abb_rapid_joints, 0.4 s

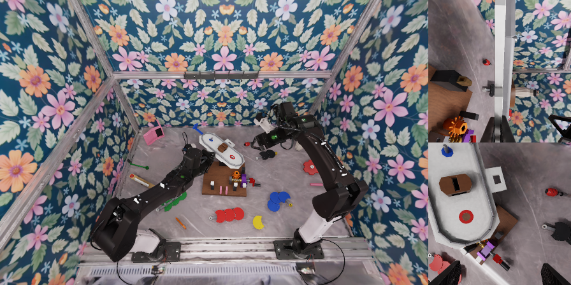R joints 15 98 110 -72 -18 -11, 378 -148 276, 34 42 -84, 55 -82 -19, 78. L joints -33 79 48 10 1 -77, 363 61 210, 76 -52 -38, 18 -39 90, 6. Camera -119 62 883, 64 -1 -77, -1 -100 0
T_ROB_R: MoveAbsJ [15.1,98.5,110.5,-72.3,-18.4,-10.7], vmax, fine, tool0;
T_ROB_R: g_MoveTo 77.9;
T_ROB_L: MoveAbsJ [-33.3,78.8,47.7,10.0,0.7,-77.3], vmax, fine, tool0;
T_ROB_L: g_MoveTo 6.2;

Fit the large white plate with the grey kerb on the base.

T_ROB_R: MoveAbsJ [19.6,117.4,134.3,-82.7,-28.8,-19.1], vmax, fine, tool0;
T_ROB_R: g_MoveTo 78.2;
T_ROB_L: MoveAbsJ [-36.2,83.3,44.6,24.4,2.1,-77.7], vmax, fine, tool0;
T_ROB_L: g_MoveTo 0.0;
